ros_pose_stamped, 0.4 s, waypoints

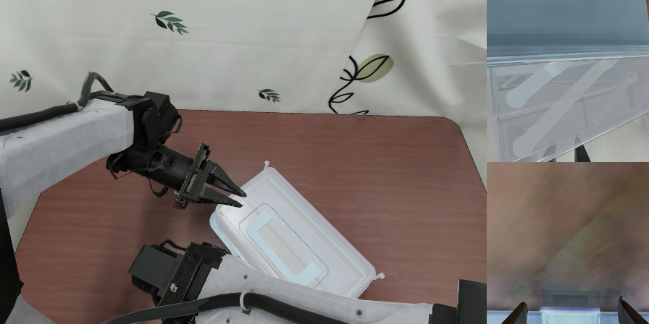R 130 11 21, 15 -17 -97, 74 67 0, 70. L 256 21 133, -24 -90 -37, 95 -30 12, 13. Camera 74 3 573, 49 2 -87, 4 -100 0
right_pose: {position: {x: 0.1298, y: 0.0108, z: 0.0205}, orientation: {x: 0.401, y: 0.909, z: -0.046, w: 0.104}}
right_gripper: {position: 0.0698}
left_pose: {position: {x: 0.2556, y: 0.0212, z: 0.1331}, orientation: {x: 0.686, y: 0.463, z: -0.422, w: 0.370}}
left_gripper: {position: 0.0131}

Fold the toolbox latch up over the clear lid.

right_pose: {position: {x: 0.1291, y: 0.0045, z: 0.0136}, orientation: {x: 0.397, y: 0.909, z: -0.056, w: 0.111}}
right_gripper: {position: 0.0649}
left_pose: {position: {x: 0.2591, y: 0.0195, z: 0.1174}, orientation: {x: 0.690, y: 0.465, z: -0.414, w: 0.369}}
left_gripper: {position: 0.0120}
